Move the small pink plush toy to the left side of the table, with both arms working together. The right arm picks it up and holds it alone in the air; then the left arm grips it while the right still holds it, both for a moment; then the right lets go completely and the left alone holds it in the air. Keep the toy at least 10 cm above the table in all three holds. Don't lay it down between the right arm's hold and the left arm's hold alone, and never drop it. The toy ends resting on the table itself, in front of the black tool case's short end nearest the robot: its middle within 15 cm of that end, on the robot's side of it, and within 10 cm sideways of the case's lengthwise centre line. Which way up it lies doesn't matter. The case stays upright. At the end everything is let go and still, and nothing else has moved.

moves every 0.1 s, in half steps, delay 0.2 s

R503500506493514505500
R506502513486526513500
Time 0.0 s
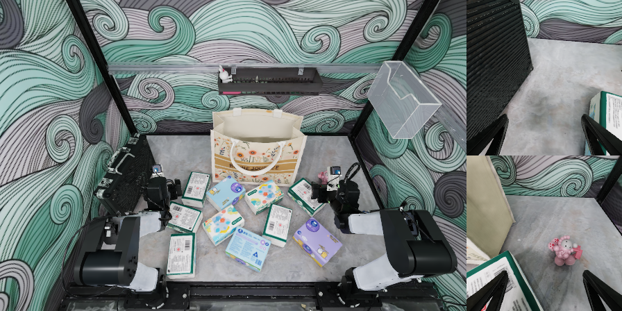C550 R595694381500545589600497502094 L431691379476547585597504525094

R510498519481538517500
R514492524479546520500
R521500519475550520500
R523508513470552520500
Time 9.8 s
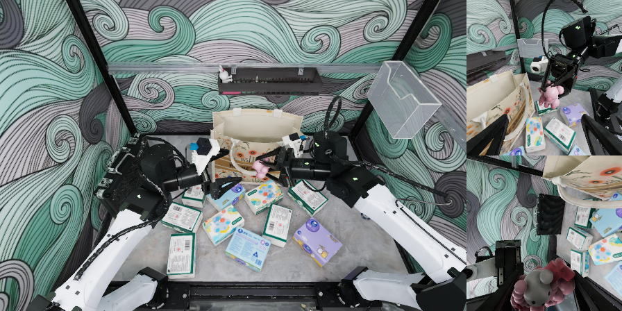C550 R520627352411532532535594503065 L504617344594508534534501406094

R486438488516490516500 L502488492
R487440486516490516500 L501488494
R487442486515490513500 L501488494
R489448487514492512500 L501488494
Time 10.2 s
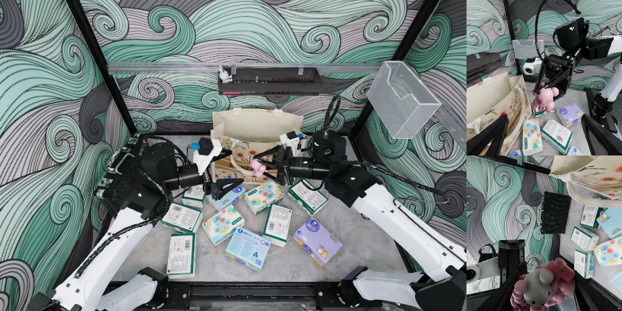C550 R519625352410529531532595505065 L505617343595507531531501405094

R493462492511494509500 L500492496
R499482495506498506500
R502494497
R501500498
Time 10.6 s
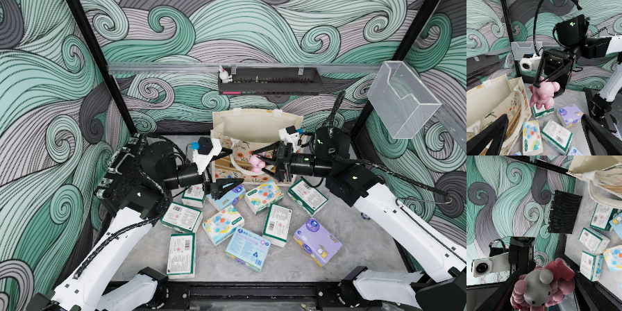C550 R517619351407522529527596511065 L505615342595507529529503404094

R502502497
R504504498
R503506499
R502508501
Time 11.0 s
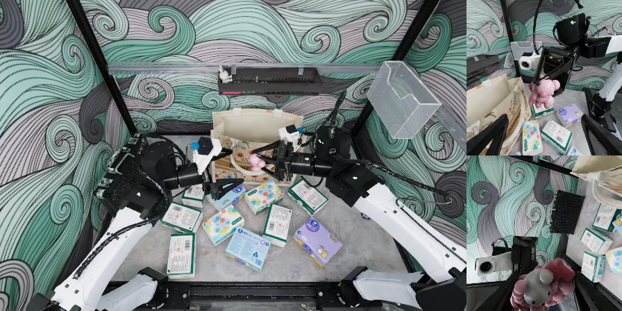C550 R517618350407521529525596513065 L505615342595507529529502404094

R501510503
R501512503
R501510503
R501508503
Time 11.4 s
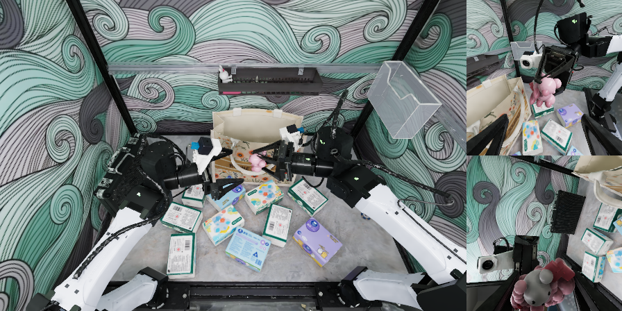C550 R517617350406520529525596513065 L505615342595507529529502404094

R501504503
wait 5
L528500507494498499500
L551500515490498497500
L552502518490498497500
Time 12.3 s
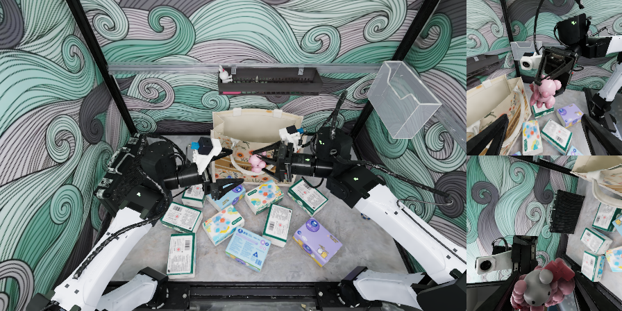C550 R517618350407521529525596512065 L505615342595507529529502404094

L545502526490494497500
L536496525491492495500
L535490523494492494500
L533490519495494493500
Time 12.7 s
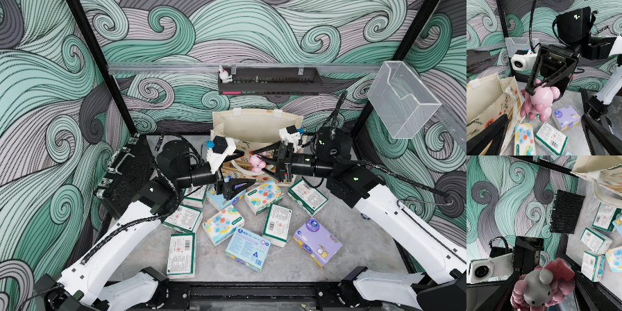C550 R517618350407521529525596512065 L513617343596509527527497404094

L527492518497494494500
L522492517497494494500
L522490515499494495500
L520490514499496495500
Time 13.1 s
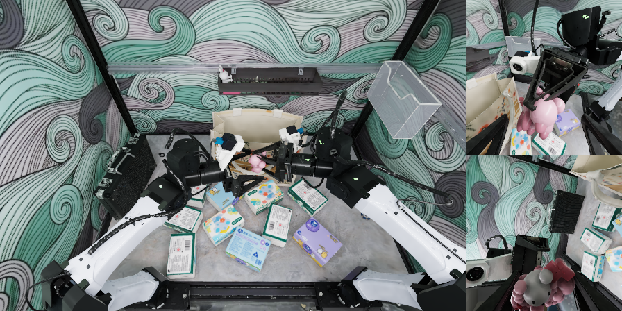C550 R517618350407521529525596512065 L518617344596509528528493404094

L520492514498496496500
L517492514498496496500
L514494512498496496495
L508494509500496496495
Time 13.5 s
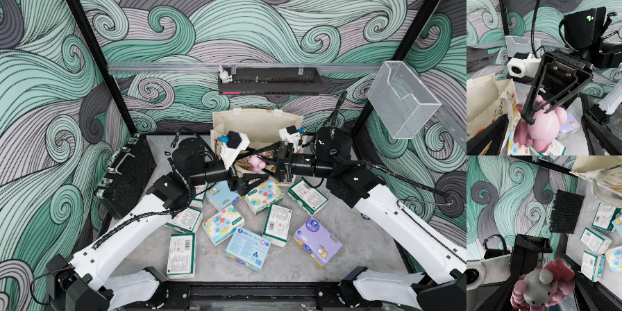C550 R517618350407521529526596512065 L521617345596509528529491405094

L505494507500498496492
L505494507502498497492
L503496506501498498492
L503496506501498498492
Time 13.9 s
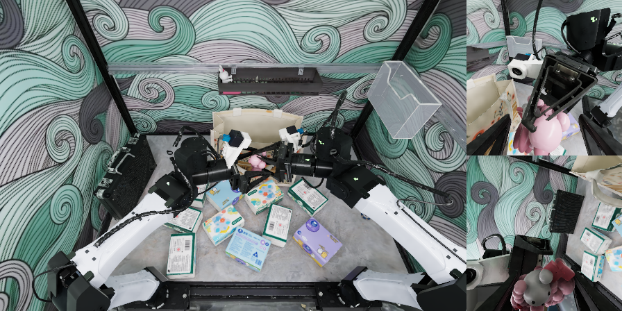C550 R517618350407521529526596512065 L522616346595508529530491405086

L504496505501498498492
L502496504501500498492
L502496501501500498492
L500498500501500498492
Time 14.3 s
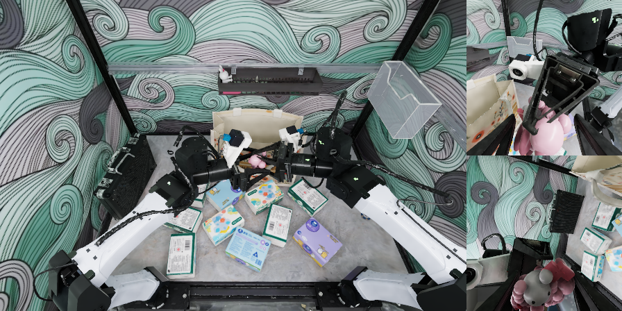C550 R517618350407521529526596512065 L523616346595508529530491405074

L499500502500500500492
L500500500500500500492
L500502500500500500492
L500502500500500500492
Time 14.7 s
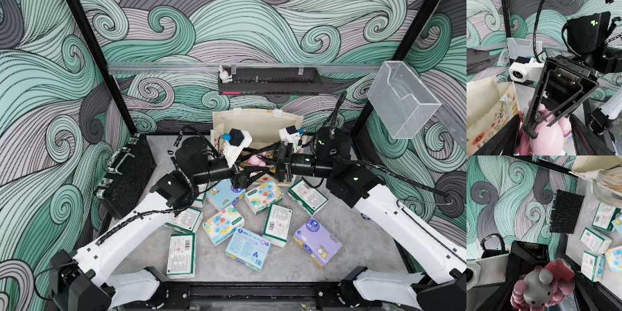C550 R517618350407521529526596512065 L523616347595507530530491405062

L500502500500500500492
L500504500499500502492
L500504500499500502492
L498504499499500502492
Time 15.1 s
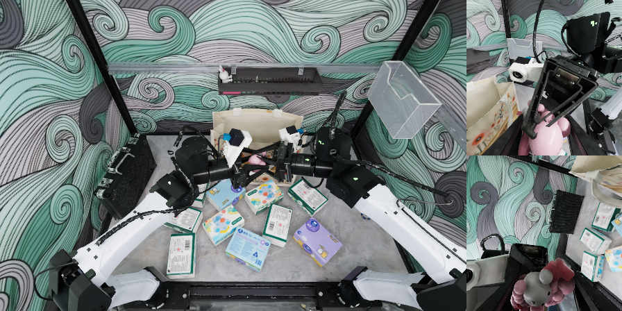C550 R517618350407521529526596512065 L523616346595507529530491405052

L497504501500500500492
L499504502499500502492
L500502500500500500495
L501504498499500502495
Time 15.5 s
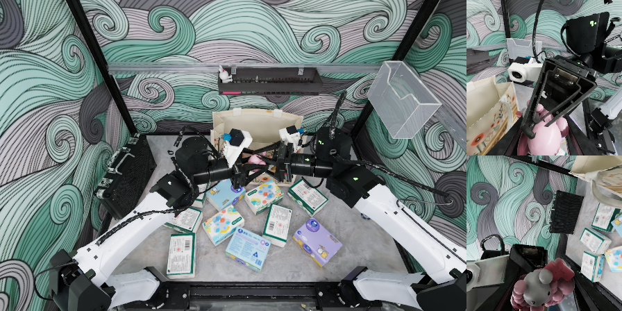C550 R517619350407521529526596512065 L523616346595507529530491405048

L500504500497500501506
hold
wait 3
R500500500500498500529
R500500500500498500529
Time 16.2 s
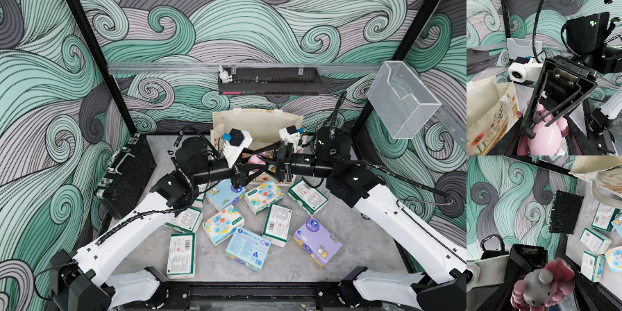C550 R517619350407521529526596512065 L523616346595507529530491405047

R498500499500498500518
R498498496
R499498497
hold
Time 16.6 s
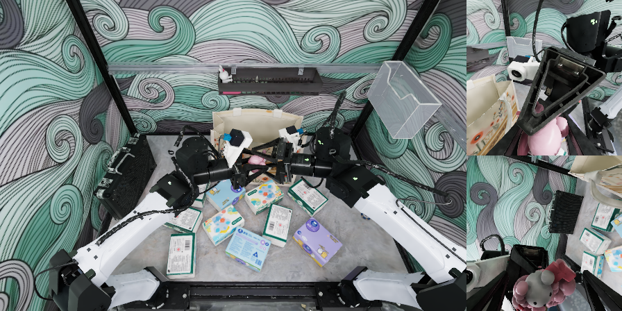C550 R517619350407522529526596512093 L523616346595508529530490405047

R507498495 L469502501501498503500
R516498493 L440506500500496504500
R523498492 L419508497500496507500
R543498485 L413518487499496513500
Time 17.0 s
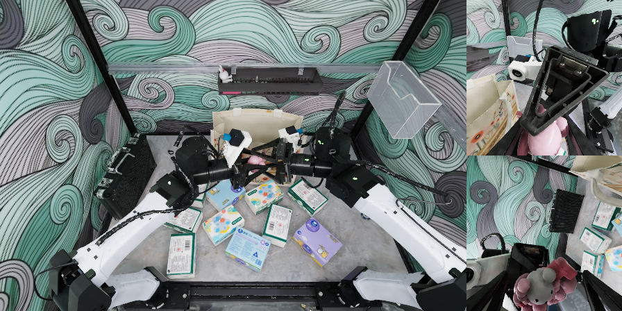C550 R517619350407522528526596512093 L521617347595508530531489406047

R562498476 L420532479496498519500
R568496470 L423554477492496526500
R566494469 L425570478489494528500
R556496470 L428574477488494530500
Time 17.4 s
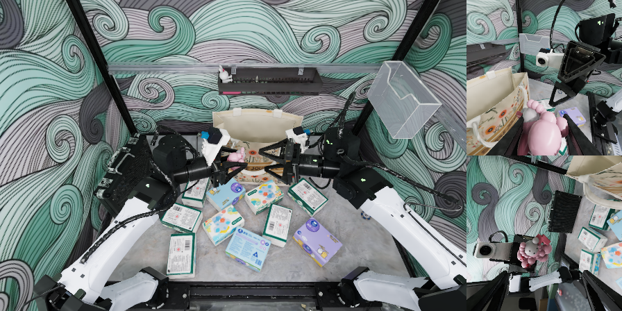C550 R523618349407521530526596512093 L507617349592513537539491408047

R554494471 L429578475485494530500
R552486470 L430578474485492530500
R550478469 L431574472486494529500
R544466468 L430572469488494530500
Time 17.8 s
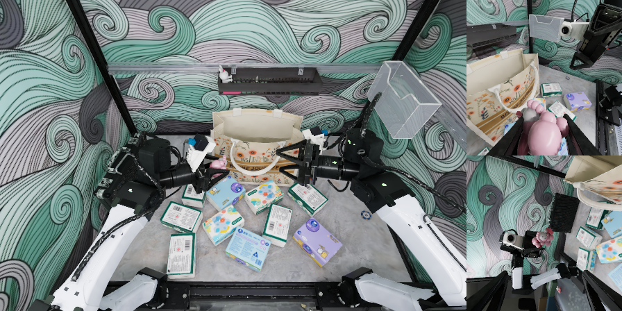C550 R533616347407521530525596512093 L495626348586528544547492412047

R538460466 L430574469486494529500
R532464468 L433572468486494529500
R525472473 L432570466485494526500
R520480477 L430570465485492526500
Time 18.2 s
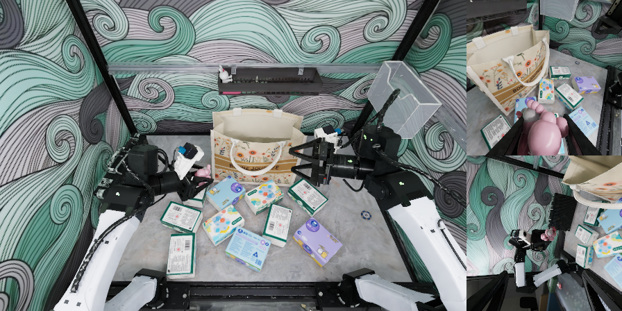C550 R540612345407521530526596511093 L483635347577542548555494417047

R515484478 L432570466485492526500
R510488483 L433572464485494526500
R505490487 L433572464485496526500
R504492489 L430572465483496525500
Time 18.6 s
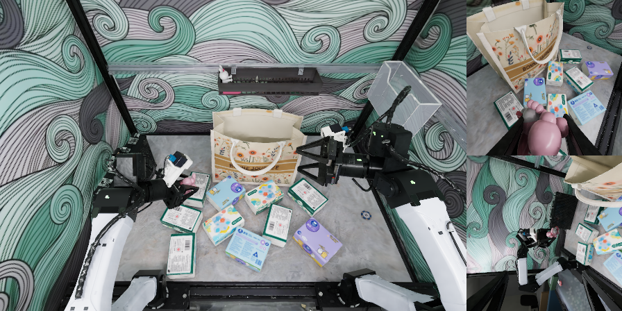C550 R543610343407521529525596511093 L471643345567554551563496422047

R503490490 L431570463482496524500
R504490493 L439568465483498522500
R504490493 L440568463481498521500
R504490493 L439568462481498521500
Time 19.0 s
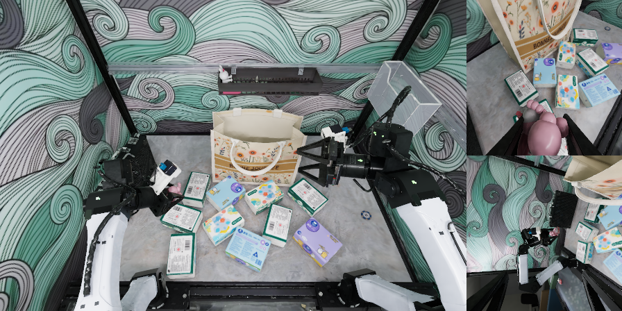C550 R543610343406522528525596511093 L458652342555565552569500427047

R501492494 L437566461479498520500
R501496494 L437566461480498519500
R500496496 L440566461480500519500
L441564462480500519500
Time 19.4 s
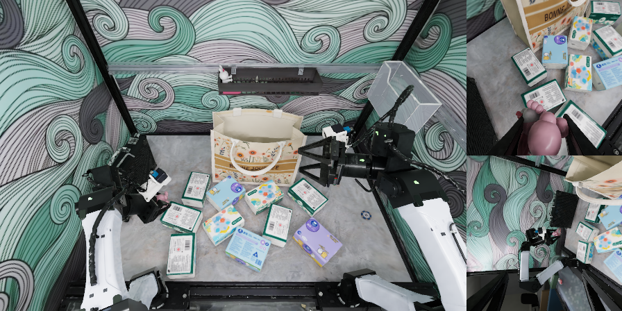C550 R544609342406521528525596512093 L447661339544575549573502432047

L441564462478500518500
L439564462479500516500
L441564462479500516500
L440564463479502516500
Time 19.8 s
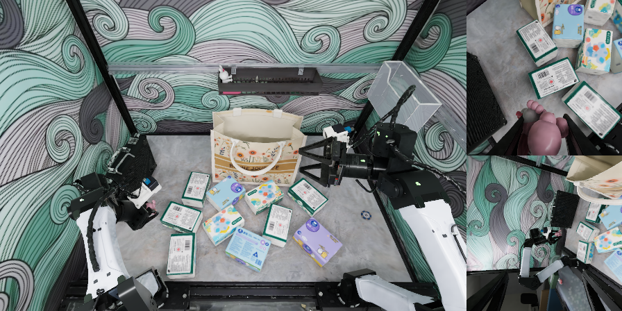C550 R544609341406521528525596512093 L435669336533583545576505435047

L441562466481502517500
L439560470481502517500
L439562470481502517500
L439562470481502517500
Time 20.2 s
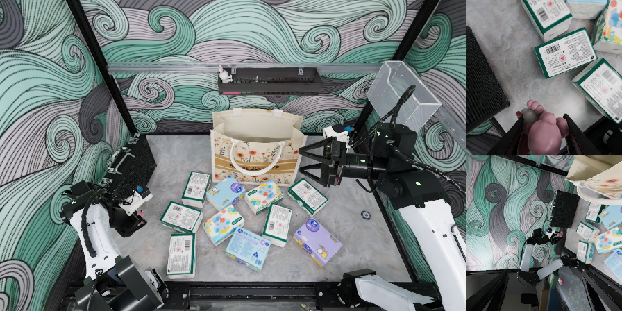C550 R544609341406521528525596512093 L424678332524590537577505437047

L440564468482502515500
L442566469484502516500
L441568471484502516500
L445568471484502516500
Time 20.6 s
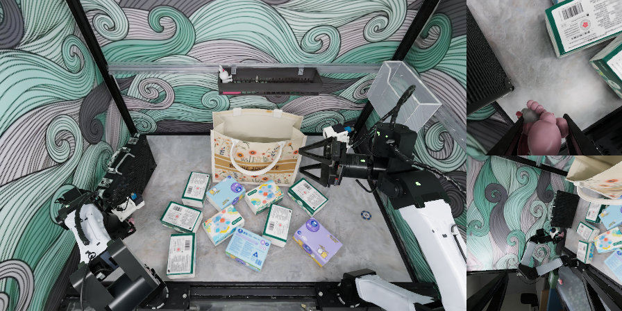C550 R544609341406521528525596512093 L413687329514594530578508438047

L454576476484502516500
L464584479485502514500
L473578482486502513500
L482568487491500508500
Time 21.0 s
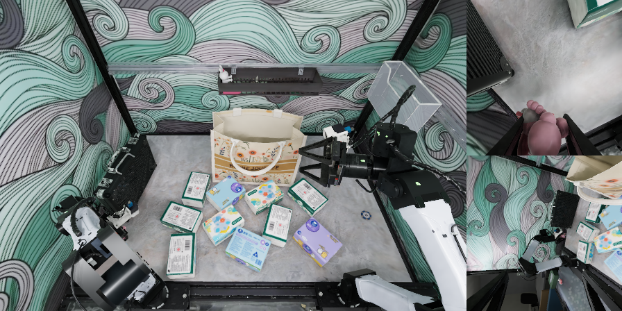C550 R544609341406521528525596512093 L404698326506597522578510438047

L491556492494500506500
L500546493
L505540491
L508526493
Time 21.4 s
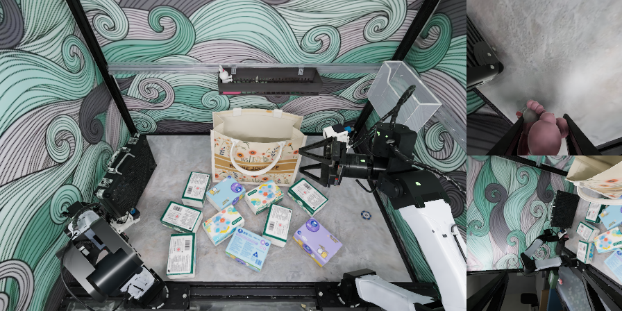C550 R544609341406521528525596512093 L400708325500598518577511438047

L511516493
L515510490498502496540
L518510489497502494540
L520510486495502493531
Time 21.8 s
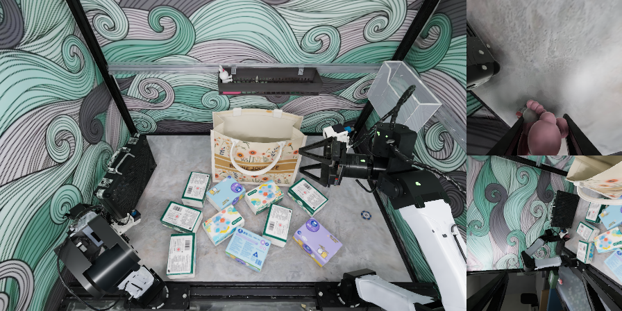C550 R544609341406521528525596512093 L399711325498598518577513438055

L520510486495502493508
L519508488497502494500
L517506491497502494500
L510502494
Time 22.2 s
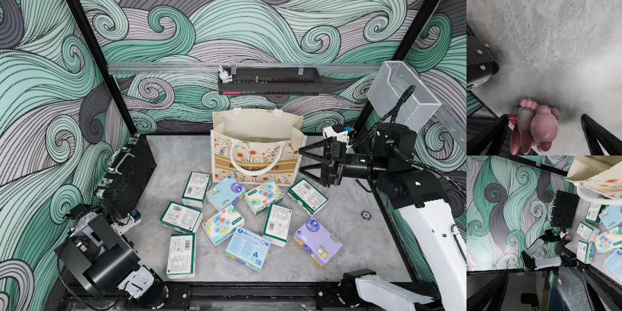C550 R544609342406521528525596512093 L399712325498598518577513438093

L506500497
L506470494
L503444490
L500436493
